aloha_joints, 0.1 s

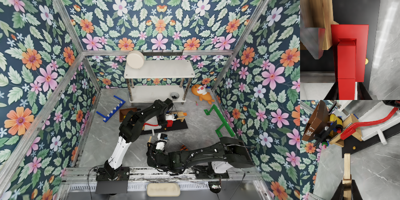R joints 89 93 52 -4 47 87, 138 80 144, 74 45 -49, 1 -74 -67, 11. L joints -43 129 106 -61 6 39, 326 -22 56, 1 -13 -99, -99 -12 1, 29. Camera -125 84 908, 63 -1 -78, -2 -100 0
[-0.751, 2.249, 1.852, -1.064, 0.098, 0.684, 0.30, 1.545, 1.622, 0.899, -0.076, 0.824, 1.522, 0.12]

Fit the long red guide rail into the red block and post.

[-0.746, 2.194, 1.893, -1.149, 0.119, 0.686, 0.32, 1.545, 1.622, 0.899, -0.076, 0.824, 1.522, 0.00]
